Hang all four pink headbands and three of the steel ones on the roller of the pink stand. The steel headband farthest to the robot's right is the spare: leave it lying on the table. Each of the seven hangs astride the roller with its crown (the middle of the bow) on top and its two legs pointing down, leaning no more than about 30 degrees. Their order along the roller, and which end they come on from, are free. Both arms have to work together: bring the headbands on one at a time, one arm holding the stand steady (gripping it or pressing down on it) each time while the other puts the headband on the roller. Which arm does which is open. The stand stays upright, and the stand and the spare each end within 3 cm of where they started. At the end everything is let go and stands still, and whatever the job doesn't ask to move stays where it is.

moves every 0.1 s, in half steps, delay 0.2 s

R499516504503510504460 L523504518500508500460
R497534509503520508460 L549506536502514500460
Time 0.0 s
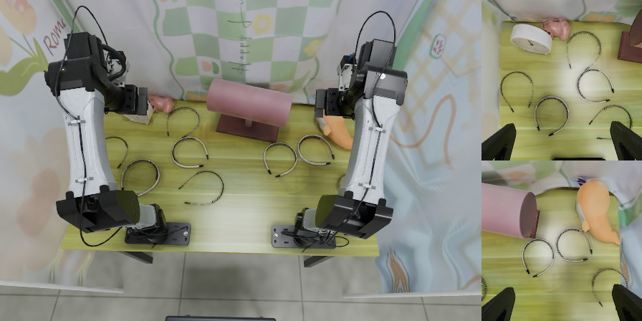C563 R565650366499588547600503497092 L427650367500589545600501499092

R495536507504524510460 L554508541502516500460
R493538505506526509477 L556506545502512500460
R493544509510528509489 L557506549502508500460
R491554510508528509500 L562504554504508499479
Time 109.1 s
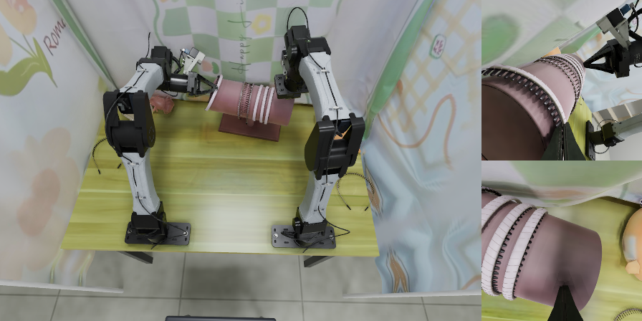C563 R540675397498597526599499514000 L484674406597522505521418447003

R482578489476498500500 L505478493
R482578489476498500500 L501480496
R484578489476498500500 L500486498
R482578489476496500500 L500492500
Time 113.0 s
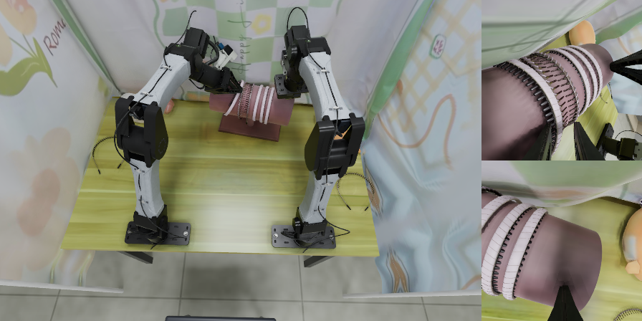C563 R540675397498596526599499514000 L502673402574566511563437454022

R482578489476498500500 L448482515513494516500
R482578489476498500500 L452450506512498510500
R484578489476498500500 L452416502513498506500
R484578489476498500500 L470424505514500502500
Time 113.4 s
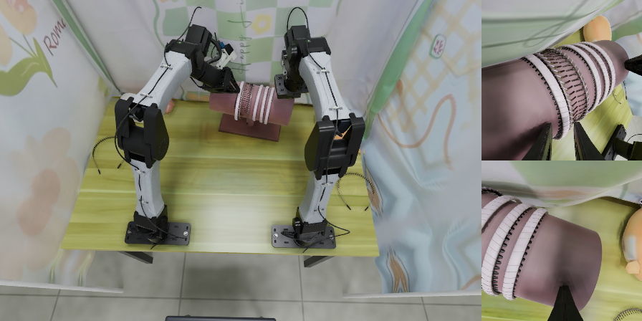C563 R540675397498596526599499514000 L497672402567573513570444456022

R482578489476498500500 L483458505513502502500
R484578489476498500500 L488486500507502503500
R482578489476498500500 L488492500507502503500
R482580489476498500500 L488492502507502503500
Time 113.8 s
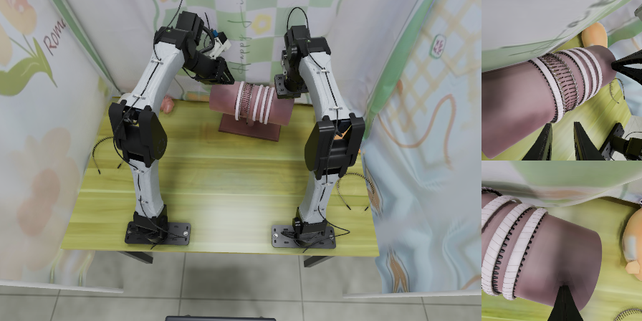C563 R540675397498596526599499514000 L495664402567572516570446454022

R482578489476498500500 L488492502507502503500
R484578489476498500500 L490492502
R484578489476498500500 L492492501
R482578489476496500500 L496492499
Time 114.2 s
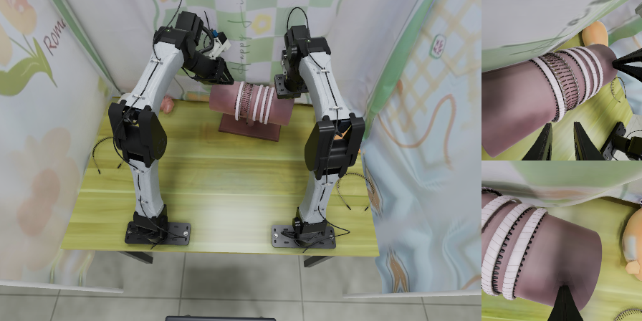C563 R540675397498596526599499514000 L494664403567573517570447452022

R482578489476496500500 L498492498
R484578489476498500500 L498492498
R484578489476498500500 L500492498
R482578489476498500500 L500494498
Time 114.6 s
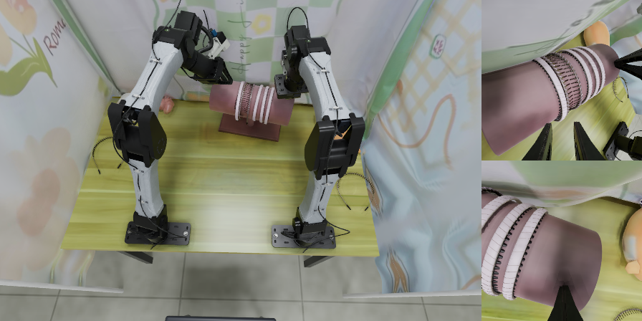C563 R540675397498596526599499514000 L494664403566573517570448452022

R482578489476498500500 L500494498
R484578489476498500500 L500494498
R484578489476498500500 L500494498
R482580489476498500500 L500494498
R482578489476498500500 L500496498
R484578489476498500500
R484578489476498500500
R484578489476498500500
R484580489476498500500
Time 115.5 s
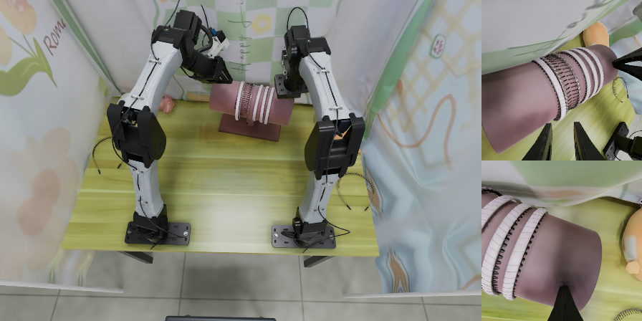C563 R540675397498596526599499514000 L493663403566573518570448451022

R482578489476498500500
R482578489476498500500 L485504496495484505500
R484578489476498500500 L470504493490470510500
R484578489476498500500 L450510490486458513500
R484578489476498500500 L436518493484452515500
R484578489476498500500 L422536493482450515520
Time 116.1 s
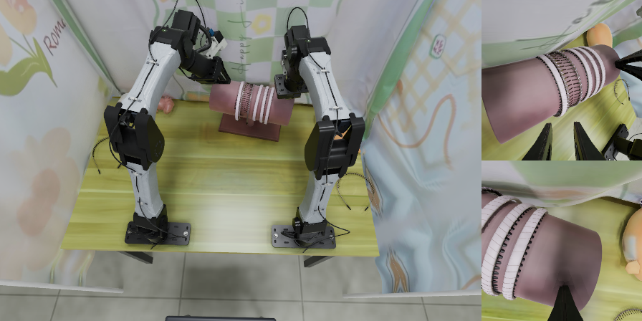C563 R540675397498596526599499514000 L490661401562575523576450459022

R484578489476498500500 L413546493482448515520
R482578489476498500500 L434542495486460513509
R482578489476498500500 L434540495488464512500
R484578489476498500500 L430544494490464512500
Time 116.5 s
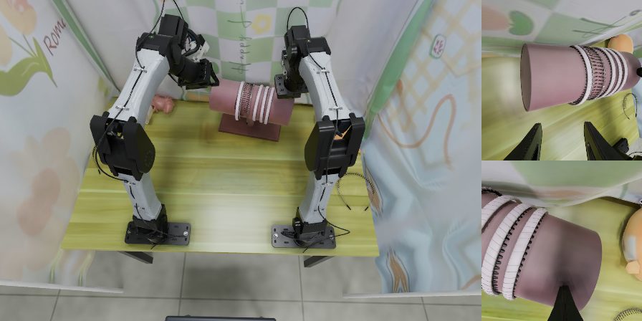C563 R540675397498596526599499514000 L478664399550581531586453481042

R484578489476496500500 L428546492488466510500
R482578489476498500500 L423546491488464510500
R482580489476498500500 L421548491490466510500
R484578489476498500500 L421550489490466510500
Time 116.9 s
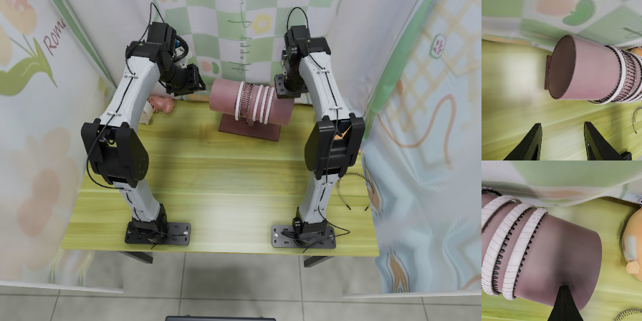C563 R540675397498596526599499514000 L467668398541584536590457496042

R484578489476498500500 L419550490492466512500
R484578489476498500500 L419552488492466512500
R484578489476498500500 L418554486490466510500
R484578489476498500500 L416556486490466510500
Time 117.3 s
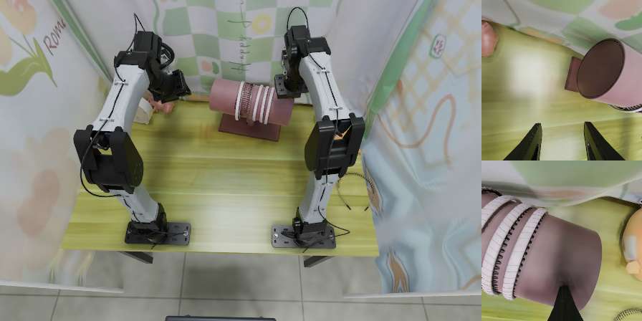C563 R540675397498596526599499514000 L454674396531586540591462513042

R484578489476498500500 L416556486491468510500
R482578489476498500500 L418556486491468510500
R482580489476498500500 L418556486492468512500
R484578489476498500500 L418556486492468512500
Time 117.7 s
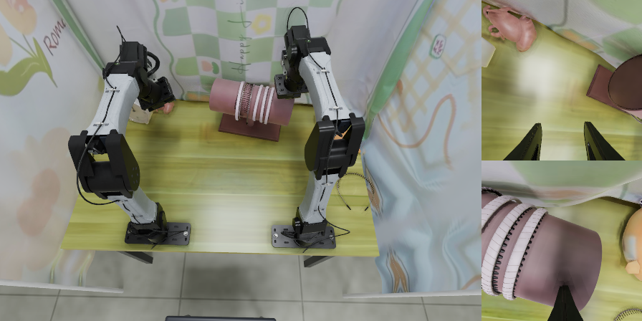C563 R540675397498596526599499514000 L441680394520588543590466528042

R484578489476498500500 L420556483490468510500
R484578489476498500500 L418558482490466510500
R484578489476498500500 L418560482492466512500
R482578489476498500500 L422560481492466512500
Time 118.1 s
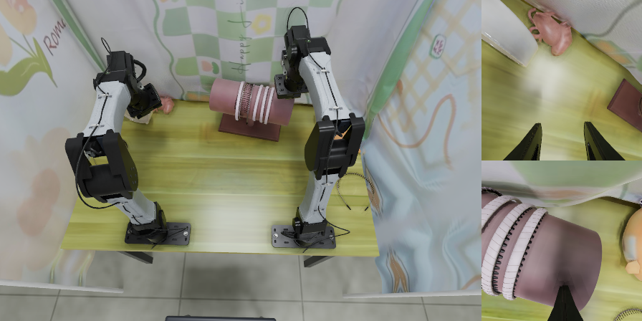C563 R540675397498596526599499514000 L428686393510590544585470543042

R482580489476498500500 L421562479490464512500
R484578489476498500500 L419562479490464512500
R484578489476498500500 L426562480490466510500
R484578489476498500500 L427570478488462510500
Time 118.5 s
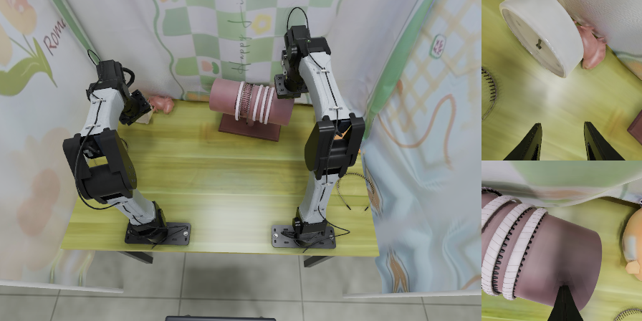C563 R540675397498596526599499514000 L415692392497590544579475556042

R484578489476498500500 L425578478488460510500
R484578489476498500500 L439578478485466507500
R482580489476498500500 L443582475483464507500
R482578489476498500500 L448578479485464509500
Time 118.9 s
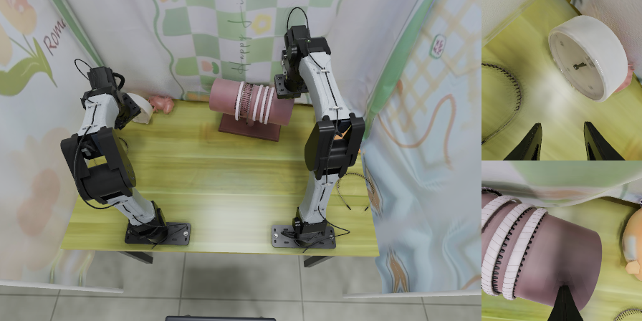C563 R540675397498596526599499514000 L404696390484589543569479569042

R484580489476498500500 L452574480485464509500
R484578489476498500500 L459574477485464507500
R484578489476498500500 L466568477485464507500
R484578489476498500500 L470566477487466506500
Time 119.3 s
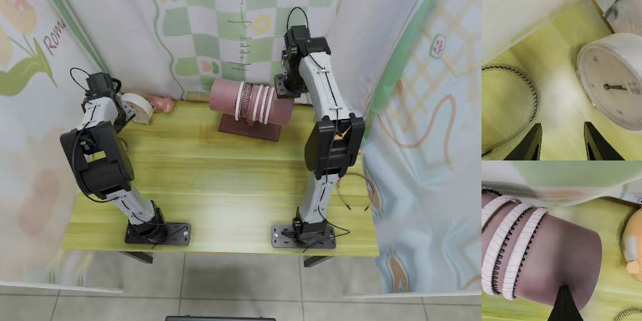C563 R540675397498596526599499514000 L397702390474588539559482579042

R482580489476498500500 L474562478487470506500
R484578489476498500500 L482556479487478504500
R484578489476498500500 L486554480487478504500
R484578489476498500500 L489554484489476506500
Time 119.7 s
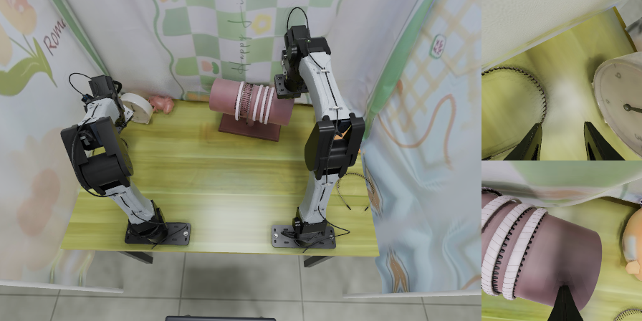C563 R540675397498596526599499514000 L393705389466588535549485586042

R484578489476498500500 L489558484487474508500
R482578489476498500500 L489560482487472508500
R482578489476498500500 L495556483487478506500
R484578489476498500500 L499548484489484504500
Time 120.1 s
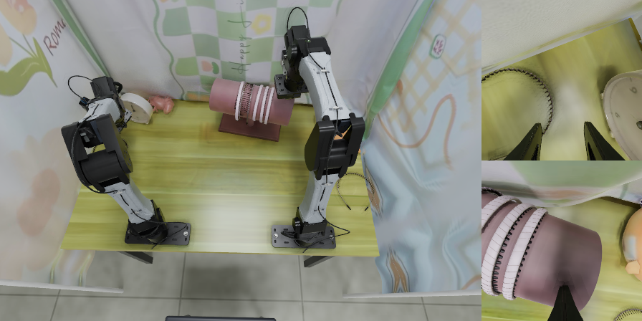C563 R540675397498596526599499514000 L390707389460587530540487591042

R484578489476498500500 L501542484490490502500
R482578489476498500500 L504540487490494502500
R482578489476498500500 L506540487488496502500
R484578489476498500500 L506542487488496500500
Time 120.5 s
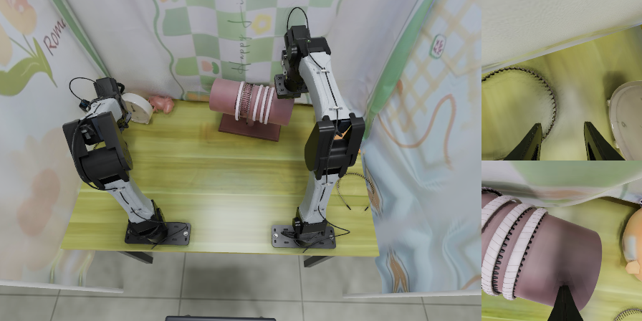C563 R540675397498596526599499514000 L389708388457586528536488593042

R484578489476498500500 L506536487490496500500
R484578489476498500500 L503520491494498501500
R482578489476498500500 L500506498
R482578489476498500500
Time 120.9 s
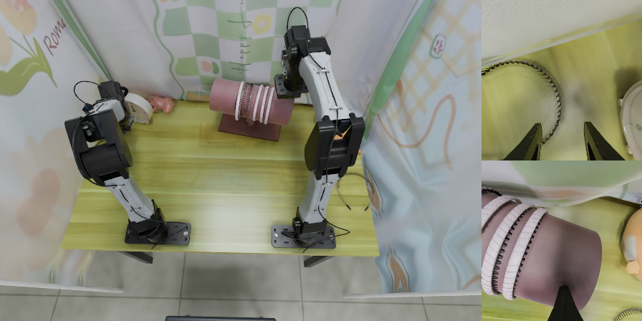C563 R540675397498596526599499514000 L390713386457587523534492594042

R484578489476498500500
R482578489476498500500
R482578489476498500500
R484580489476498500500
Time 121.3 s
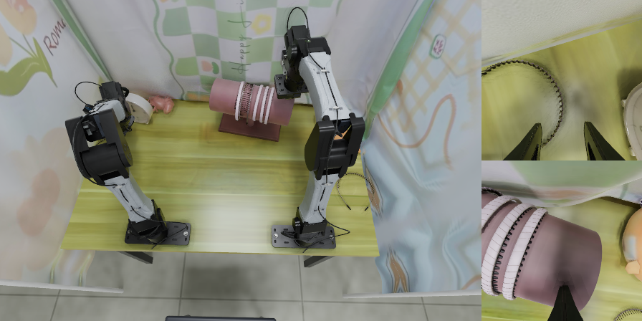C563 R540675397498596526599499514000 L390713386456587523534493594042

R484578489476498500500 L484520513493500497500
R484578489476498500500 L466538526489500496500
R484578489476498500500 L468544528487500494500
R484578489476498500500 L477530518491502495500
R482578489476498500500 L486514511495502497500
R484578489476498500500 L488508510497502496500
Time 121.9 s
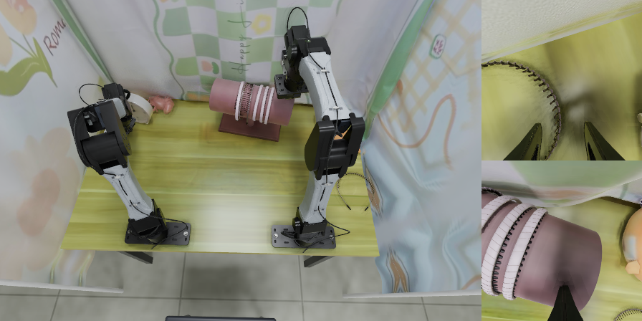C563 R540675397498596526599499514000 L388723388458590515533500594042

R484578489476498500500 L488504512
R482578489476496500500 L490506510
R482578489476498500500 L491506506
R482578489476498500500 L491506506
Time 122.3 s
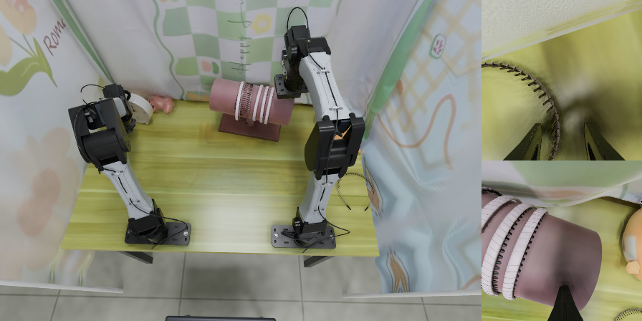C563 R540675397498596526599499514000 L387724389459590514533501594042

R484578489476498500500 L493506505497502496460
R484578489476498500500 L493506505497502496460
R482578489476498500500 L494508503499502496483
R484578489476498500500 L496506503
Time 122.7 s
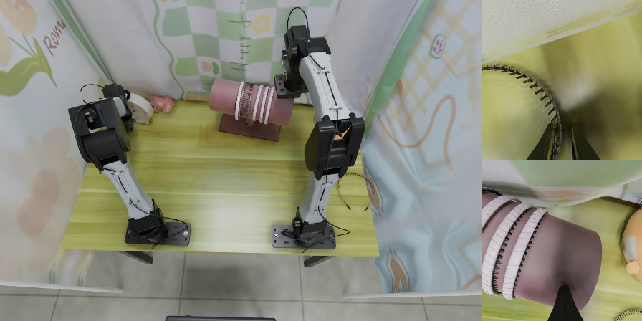C563 R540675397498596526599499514000 L387724389458590514533501594002

R484578489476498500500 L498506502
R482578489476498500500 L498506502
R484578489476498500500 L498474502506502499500
R484580489476498500500 L500440500513502502500
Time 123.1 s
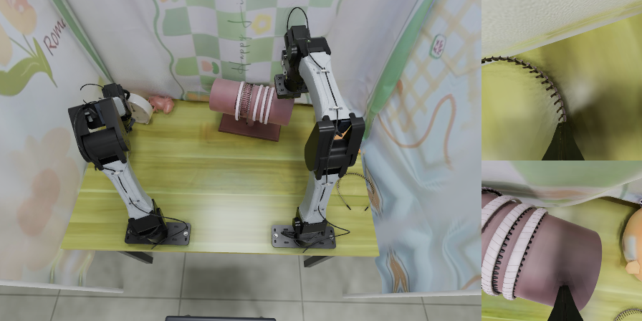C563 R540675397498596526599499514000 L386724390458590514534501594001

R484578489476498500500 L514426485517512493500
R482578489476498500500 L528416473521522482500
R484578489476498500500 L542412471522530474500
R484578489476498500500 L554418474521534470500
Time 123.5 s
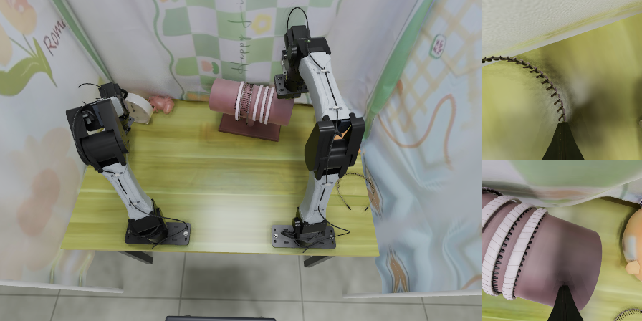C563 R540675397498596526599499514000 L387719388463591520537495593001

R484578489476498500500 L570424484521540470500
R482578489476498500500 L579426488521542470500
R482578489476498500500 L587422497523544470500
R484578489476498500500 L590422503523544470500
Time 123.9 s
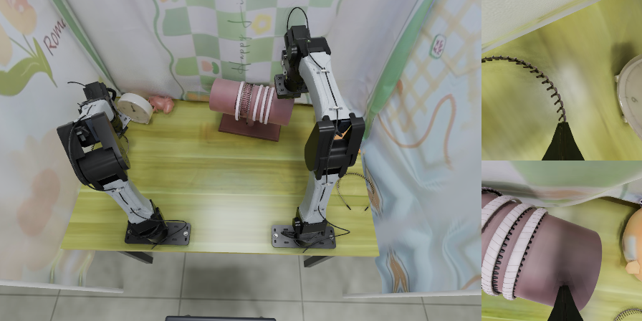C563 R540675397498596526599499514000 L395710384483594530549482585001

R484578489476498500500 L595418510526544471500
R482578489476496500500 L596412518528544473500
R482578489476498500500 L598402528532544476500
R484578489476498500500 L602396537535546478500
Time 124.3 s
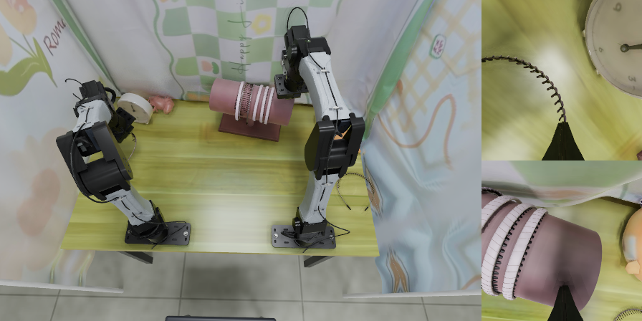C563 R540675397498596526599499514000 L408704382506593536559468574001

R484578489476498500500 L602398537535544478500
R482578489476498500500 L599402534535542478500
R484580489476498500500 L579416525530534483500
R484578489476498500500 L579416525530534483500
